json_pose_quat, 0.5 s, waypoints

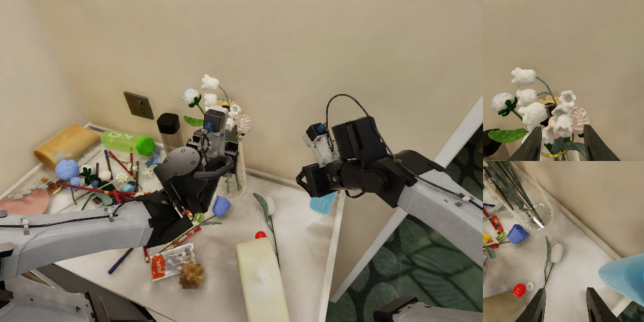R 296 -153 205, 56 38 -74, 45 -88 -11, 42. L 335 40 324, 96 -25 12, -24 -97 -10, 44. Camera -119 1 704, 68 0 -73, 1 -100 0
{"right": {"position": [0.296, -0.153, 0.205], "rotation": [0.134, -0.911, -0.199, -0.337], "gripper": 0.042}, "left": {"position": [0.335, 0.040, 0.324], "rotation": [0.058, 0.654, -0.119, 0.745], "gripper": 0.044}}

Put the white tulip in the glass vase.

{"right": {"position": [0.293, -0.127, 0.178], "rotation": [0.089, -0.963, -0.130, -0.220], "gripper": 0.036}, "left": {"position": [0.310, 0.101, 0.320], "rotation": [0.109, 0.682, -0.150, 0.708]}}
